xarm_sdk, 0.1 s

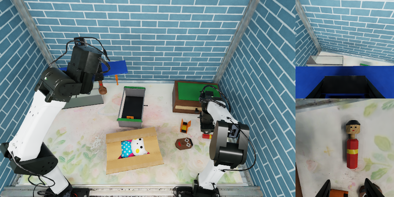R 314 -396 83, 2 -24 -97, -99 14 -5, 51. L 364 163 470, 90 20 -39, 21 -98 0, 56. Camera -132 -48 875, 64 -2 -77, -1 -100 2
right.set_servo_cartesian([313.6, -395.7, 83.2, -176.8, -13.9, -98.8])
right.set_gripper_position(463)
left.set_servo_cartesian([363.6, 162.8, 469.8, 179.5, -67.3, 12.8])
left.set_gripper_position(506)

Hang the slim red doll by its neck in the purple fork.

right.set_servo_cartesian([298.5, -396.5, 74.4, -180.3, -14.8, -97.9])
right.set_gripper_position(466)
left.set_servo_cartesian([363.6, 162.9, 469.9, 179.1, -67.4, 13.2])
left.set_gripper_position(131)
